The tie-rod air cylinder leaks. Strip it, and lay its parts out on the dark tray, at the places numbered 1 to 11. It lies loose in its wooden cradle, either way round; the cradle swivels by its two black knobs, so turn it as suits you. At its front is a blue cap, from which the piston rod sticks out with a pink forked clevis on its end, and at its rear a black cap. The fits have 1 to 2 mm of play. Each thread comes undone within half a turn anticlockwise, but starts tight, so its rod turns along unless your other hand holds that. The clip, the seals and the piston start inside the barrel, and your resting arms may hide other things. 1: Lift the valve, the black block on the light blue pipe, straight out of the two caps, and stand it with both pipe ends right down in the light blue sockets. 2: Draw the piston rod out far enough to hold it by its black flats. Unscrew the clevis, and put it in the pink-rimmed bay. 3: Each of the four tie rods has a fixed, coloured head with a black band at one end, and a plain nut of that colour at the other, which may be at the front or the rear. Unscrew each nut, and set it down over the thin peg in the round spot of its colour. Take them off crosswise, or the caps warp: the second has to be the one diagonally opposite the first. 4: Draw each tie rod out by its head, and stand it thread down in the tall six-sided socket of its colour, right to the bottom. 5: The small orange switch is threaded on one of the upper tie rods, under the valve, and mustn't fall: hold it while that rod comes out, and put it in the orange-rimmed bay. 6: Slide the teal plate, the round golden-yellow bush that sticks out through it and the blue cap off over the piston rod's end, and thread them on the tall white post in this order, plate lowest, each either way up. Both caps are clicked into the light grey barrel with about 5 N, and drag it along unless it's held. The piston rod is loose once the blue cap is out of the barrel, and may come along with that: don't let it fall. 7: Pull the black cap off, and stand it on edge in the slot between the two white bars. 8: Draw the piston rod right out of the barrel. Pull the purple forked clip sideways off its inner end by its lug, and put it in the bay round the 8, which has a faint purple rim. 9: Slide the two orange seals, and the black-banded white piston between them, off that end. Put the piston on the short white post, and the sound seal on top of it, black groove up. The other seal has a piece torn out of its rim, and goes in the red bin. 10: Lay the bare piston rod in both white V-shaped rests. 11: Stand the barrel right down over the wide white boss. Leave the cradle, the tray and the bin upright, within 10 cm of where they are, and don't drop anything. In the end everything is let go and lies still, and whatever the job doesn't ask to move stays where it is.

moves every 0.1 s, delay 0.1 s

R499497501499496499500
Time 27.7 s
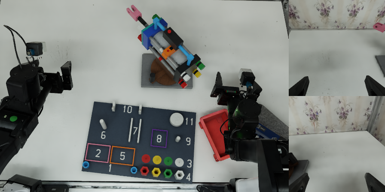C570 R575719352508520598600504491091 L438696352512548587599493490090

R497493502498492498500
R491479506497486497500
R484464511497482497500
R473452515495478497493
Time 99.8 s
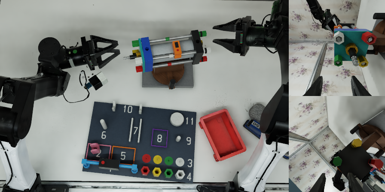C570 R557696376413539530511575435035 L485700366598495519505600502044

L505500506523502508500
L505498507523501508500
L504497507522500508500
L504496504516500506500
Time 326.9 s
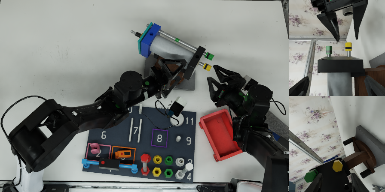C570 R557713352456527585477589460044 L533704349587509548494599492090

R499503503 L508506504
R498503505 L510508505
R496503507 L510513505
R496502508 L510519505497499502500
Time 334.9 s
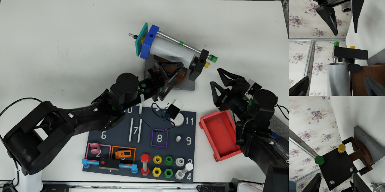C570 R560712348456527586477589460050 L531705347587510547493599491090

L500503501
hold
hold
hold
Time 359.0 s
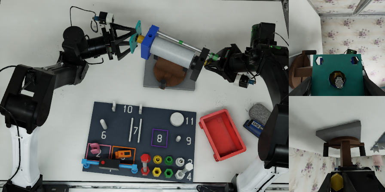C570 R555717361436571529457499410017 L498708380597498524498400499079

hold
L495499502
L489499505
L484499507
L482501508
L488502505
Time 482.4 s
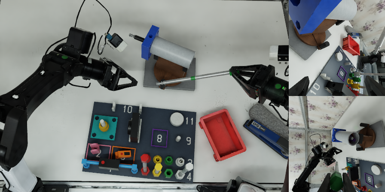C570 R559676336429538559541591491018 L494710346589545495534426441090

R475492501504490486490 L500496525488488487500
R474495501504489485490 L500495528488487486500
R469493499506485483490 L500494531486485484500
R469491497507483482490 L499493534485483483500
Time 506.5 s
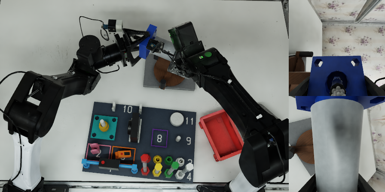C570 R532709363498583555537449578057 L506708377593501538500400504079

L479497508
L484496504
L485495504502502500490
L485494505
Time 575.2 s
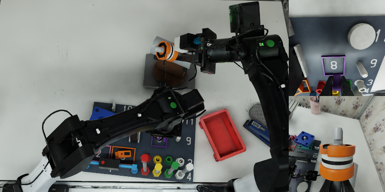C570 R523673345417553521507473596014 L518733309501600501599499488012

L498501499
hold
hold
hold
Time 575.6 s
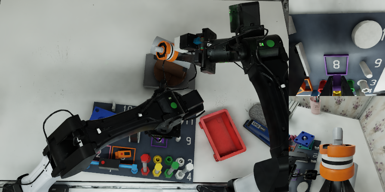C570 R523673345417553521507473596014 L517734308500600499599500488012

L500506503
L500512504
L500512504
L500515503
L499516503
L499516504
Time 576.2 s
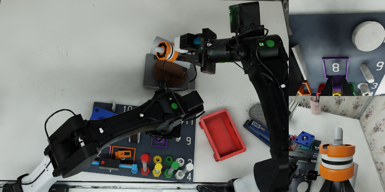C570 R523673345417553520507473596014 L517736308500600499599500488012

L498513504
L499509504
L499506504
L499508503
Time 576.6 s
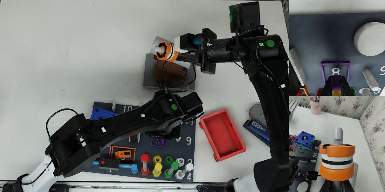C570 R523673345417553520507473596014 L517739309500600499599500487012

L498510503
L497510502
L497512502
L498513503
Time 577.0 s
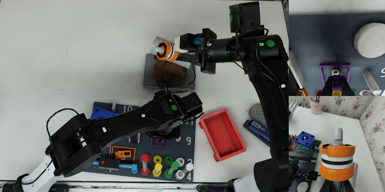C570 R523673345417553520507473596014 L517740309500600500599500487012

L498511503
L498509503
L498506502
L498504503
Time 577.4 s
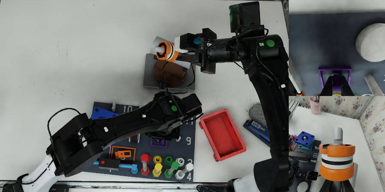C570 R523673345417553521507473596014 L517742309500600499599500487012

L497504502
L497504502
L498504502
L499501502
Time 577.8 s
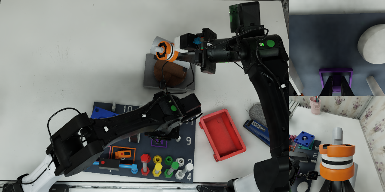C570 R523673345417553521507473596014 L517743309500600499599500488012

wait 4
L500501501500500499518
L500501501500500499518
L499501501500500500515
L497500500
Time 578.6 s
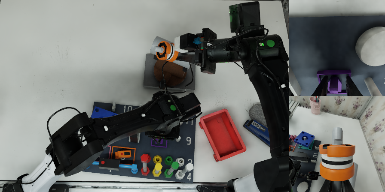C570 R523673345417553521507473596014 L517744309501600499599499488028

L500496499
L501496499
L501488499
L502479499
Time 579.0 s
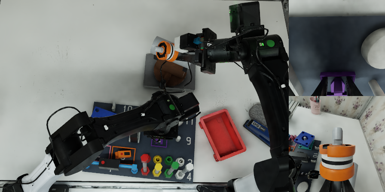C570 R523673345417553521507473596014 L516744310500600499599500488028

L502472500
L501469499
L499462504501501495500
L499455510501502489500
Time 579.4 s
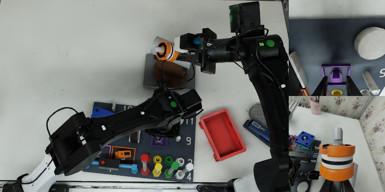C570 R523673345417553521507473596014 L517738310500600499599500488028

L492440517502503482500
L486427522504503475500
L480422520505504472520
L480423518506505470520
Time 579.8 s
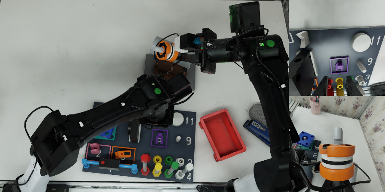C570 R523673345417553521507473596014 L512724316513599500598487488032

L486427517506506470527
L489430517507507470517
L495429520507507470517
L499427521508507469509
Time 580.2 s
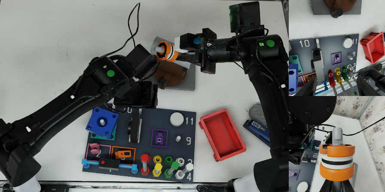C570 R523673345417553521507473596014 L504702324538592505592463486065

L505423524509508469505
L510416527511508469500
L514412529512509470500
L515416528512510471500
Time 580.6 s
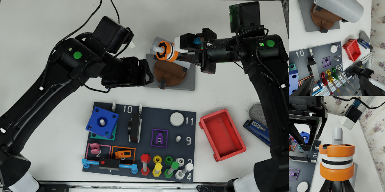C570 R523673345417553521507473596014 L502683335560579510579442482072

L515434523509510475500
L515450517506510479500
L513468507503509485500
L511477500502508489500
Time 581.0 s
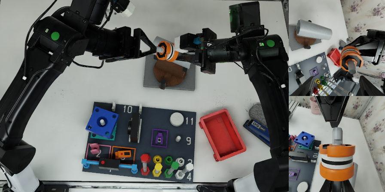C570 R523673345417553521507473596014 L504664344576563514564428473072

L508485496502506493500
L507487497502505494500
L506488499503504495500
L506488499503504495500
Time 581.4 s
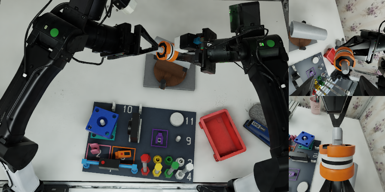C570 R523673345417553521507473596014 L505662344579560511561426472072

L505490500503503495500
L504492500503502496500
L502495501502501498500
L501497501
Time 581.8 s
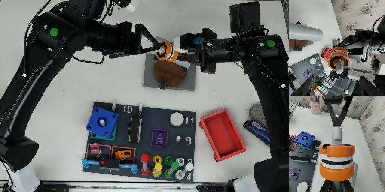C570 R523673345417553521507473596014 L507659343582557509557424469072

hold
hold
hold
hold
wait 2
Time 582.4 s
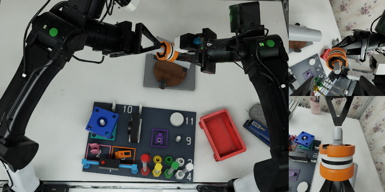C570 R523673345417553521507473596014 L507659343582556509556424468072

hold
L499502501
L499502501
L503505501
L506508501
L509510501500500500500
L511512502
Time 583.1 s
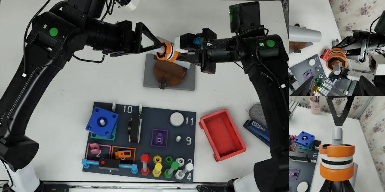C570 R523673345417553521507473596014 L507659344582556510556424467072

L513512501
L514510501499500499500
L514510502
L512512502
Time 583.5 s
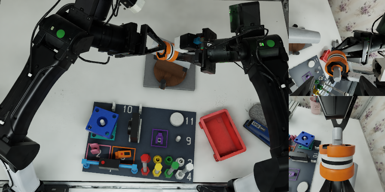C570 R523673345417553521507473596014 L510661344583555509555424466072

L511511502
L511511500
L511510501
L511510500
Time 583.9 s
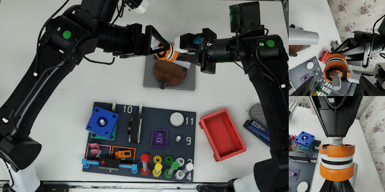C570 R523673345417553521507473596014 L513662344583555509554423466072

L509509501
L506508501
L503507501
L502506500
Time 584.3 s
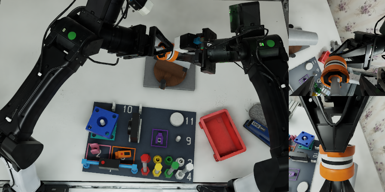C570 R523673345417553521507473596014 L515663344583555509554423467072

L502505500
L502505499
L502502499499500499460
L501501499500500499460
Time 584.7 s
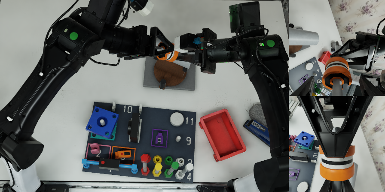C570 R523673345417553521507473596014 L515665344583556509555423468063

L500499499500500499460
L498498499500500500460
R499499498 L497498498500500500460
R499499499 L497498498500500500460
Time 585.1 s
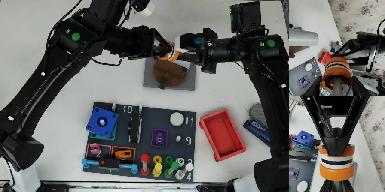C570 R524673345418553521507473596014 L516665345583555509555423468046

L498498498
L498498498
L498498498
L498498498
L499498497
L499498497
L499499498
hold
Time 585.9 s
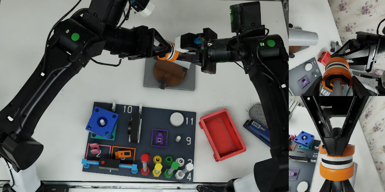C570 R524673345418553521507473596014 L516665344583555509554423468046

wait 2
L495498499
L491495499
L489493498
L486491498
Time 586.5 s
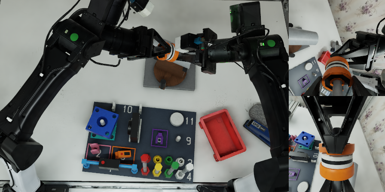C570 R524673345417552520507473596014 L515664344583555509555423468046

L485490498
L484489498
L484489498
L484488498
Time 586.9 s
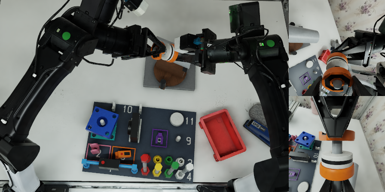C570 R523673345417553520506473596014 L512662343583555508554422468046

L485489499
L485489499
L489491499
L495491500
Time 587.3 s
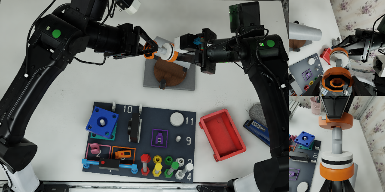C570 R523673345417552520506472596014 L507661343582557508556423470046

L499488500503501498490
L501487501504501497490
L502487502504501497490
L502488502504501497490
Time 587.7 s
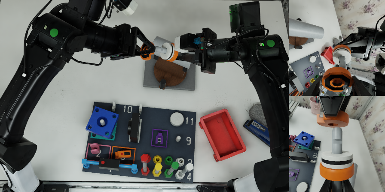C570 R523673345417552521506472596014 L506661342581558507557423471046

L502489502504501497490
L502493502503501498490
L501497502
L501497502
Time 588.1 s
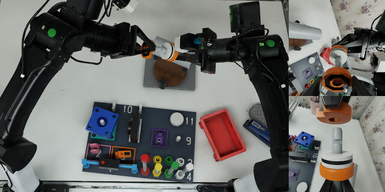C570 R523673345417552521506472596014 L506659342582556508556423469046

L501498502
L500499502
hold
hold
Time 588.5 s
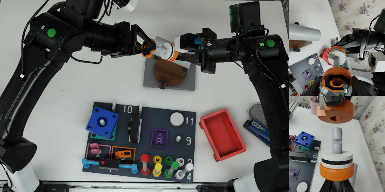C570 R523673345417552521506472596014 L506658343583555508555423468046

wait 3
L498501493501500503490
L495502485502500506490
L495509472503500508490
L494516461504499510490
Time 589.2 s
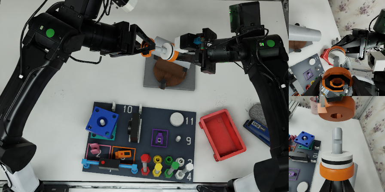C570 R523673345417553521507473596014 L505658342582556510556424466046

L497520460503500509490
L502521465505500508490
L506524472506499508490
L509531471506499509490
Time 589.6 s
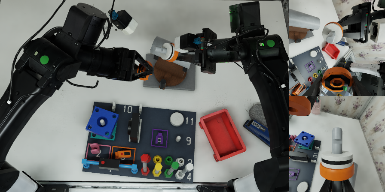C570 R524673345417553521507473596014 L504661327579561509559429461046

L508523481504498507490
L510521483505497506490
L513521482506497505490
L515527476506498507490
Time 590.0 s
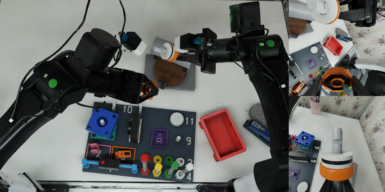C570 R524673345417553521507473596014 L507667318576565511562435456046

L512521482504498505490
L515519487505498505490
L519521487506498506490
L524526481507499507490
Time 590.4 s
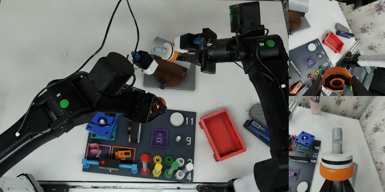C570 R524673345417553521507473596014 L512672309573567511562440450046

L519523485505499506490
L521525492505498507490
L525527496506498507490
L534532493507500509490
